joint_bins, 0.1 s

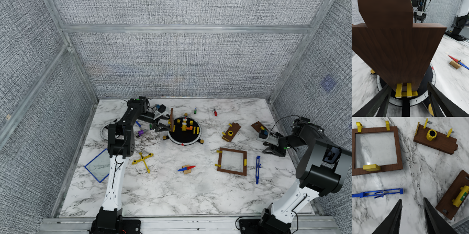R joints -28 106 74 -56 -29 -97, 339 -389 73, 26 41 -87, 92 -38 9, 40. L joints -6 155 137 -74 70 91, 484 88 85, -12 -93 -34, -99 12 2, 70. Camera -119 60 885, 63 0 -78, -1 -100 0

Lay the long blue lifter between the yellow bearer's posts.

126 130 130 126 128 126 110 131 128 137 117 122 125 190
